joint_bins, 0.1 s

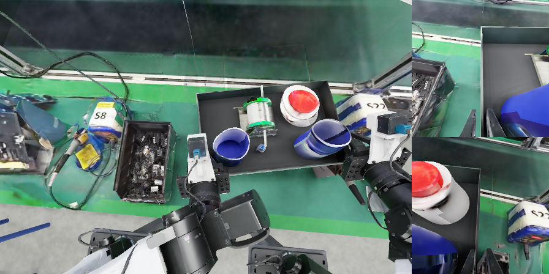R joints -29 64 43 -22 -30 -31, 320 -310 185, 80 12 -58, 22 -97 9, 14. L joints -62 84 59 -43 -52 -63, 260 18 177, 81 15 -57, 19 -98 0, 14. Camera 186 -17 626, 25 6 -97, 8 -100 -4

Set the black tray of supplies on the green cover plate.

123 125 134 119 124 124 38 126 120 131 118 129 124 37
